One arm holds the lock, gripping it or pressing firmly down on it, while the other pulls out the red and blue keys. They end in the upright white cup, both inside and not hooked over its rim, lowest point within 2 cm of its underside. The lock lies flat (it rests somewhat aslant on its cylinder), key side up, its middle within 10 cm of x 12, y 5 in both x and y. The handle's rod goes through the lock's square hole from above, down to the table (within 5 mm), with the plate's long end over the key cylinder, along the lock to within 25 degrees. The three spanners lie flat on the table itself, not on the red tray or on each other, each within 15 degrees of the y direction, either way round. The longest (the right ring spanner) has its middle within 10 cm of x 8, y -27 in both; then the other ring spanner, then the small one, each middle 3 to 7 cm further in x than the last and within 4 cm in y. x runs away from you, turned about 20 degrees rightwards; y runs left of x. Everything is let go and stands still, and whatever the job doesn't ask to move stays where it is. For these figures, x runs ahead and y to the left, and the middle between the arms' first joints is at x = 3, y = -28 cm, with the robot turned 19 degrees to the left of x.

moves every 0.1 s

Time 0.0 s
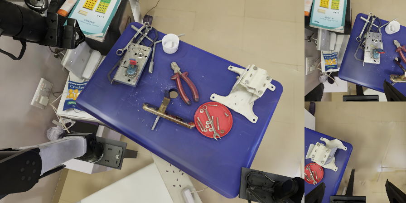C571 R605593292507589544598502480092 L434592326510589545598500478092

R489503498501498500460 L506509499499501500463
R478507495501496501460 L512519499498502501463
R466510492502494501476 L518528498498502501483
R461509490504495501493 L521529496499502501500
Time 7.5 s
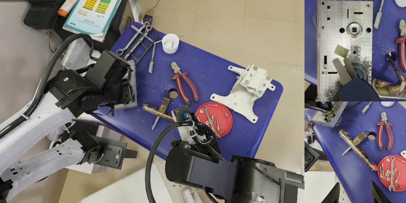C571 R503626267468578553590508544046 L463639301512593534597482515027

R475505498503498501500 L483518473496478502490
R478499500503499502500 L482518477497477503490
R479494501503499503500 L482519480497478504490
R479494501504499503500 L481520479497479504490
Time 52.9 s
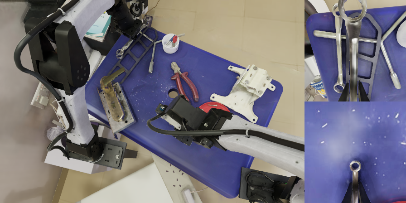C571 R505665278472595515552502585007 L465648364507599512582501443012

L500502500
hold
R500500501500500500517
R500500501500500500517
R500500500500500500512 L500501500
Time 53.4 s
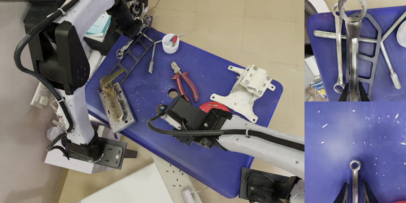C571 R505665278472595515552502585023 L465648364507599512582501443012

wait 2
R500500500
R500488501 L506499489499504500490
R500477500 L513496479499509500490
R499464502 L519493468500513501490
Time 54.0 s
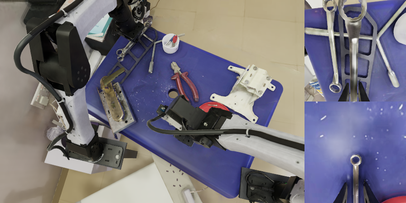C571 R507665277475596513552502585023 L466650362507599509581500442012

R494452505503500504500 L523486465502517500490
R490444509505500507500 L523481466503517499490
R499446506505501506500 L522482468503517499490
R509451502504502505500 L522485467502517499490
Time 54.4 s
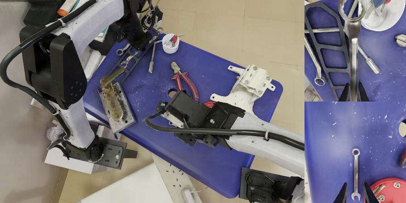C571 R507654276476596512552502585023 L474646350508599508570500429012

R517454501503503504500 L522488465502518500490
R510463504504503505500 L514491476501513499490
R517469505504504505500 L514491475501513499490
R527473501503505503500 L515491471500514500490
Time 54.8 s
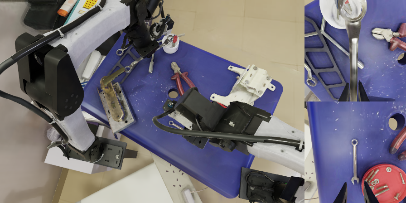C571 R513645274475596514554502584023 L481643340509599508557501418012

R538474497502506502500 L519490463500517500490
R529482497502504502500 L515491473501513499490
R530485496501504501500 L513492473501513499490
R535487493500504500500 L512494469500513500490
